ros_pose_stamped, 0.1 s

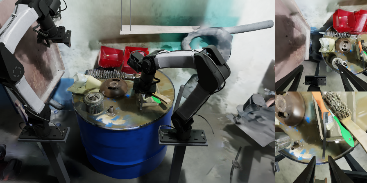R 170 -127 108, 25 15 -96, -3 -99 -16, 33. L 273 257 319, 46 0 -89, 1 -100 0, 92. Camera -614 -133 790, 77 3 -64, 3 -100 0
right_pose: {position: {x: 0.1699, y: -0.1267, z: 0.1079}, orientation: {x: -0.988, y: 0.025, z: -0.127, w: 0.080}}
right_gripper: {position: 0.0326}
left_pose: {position: {x: 0.2729, y: 0.2572, z: 0.3190}, orientation: {x: -0.971, y: -0.004, z: -0.238, w: 0.001}}
left_gripper: {position: 0.0920}

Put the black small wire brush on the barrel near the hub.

right_pose: {position: {x: 0.1674, y: -0.1222, z: 0.1026}, orientation: {x: -0.989, y: 0.031, z: -0.117, w: 0.088}}
right_gripper: {position: 0.0319}
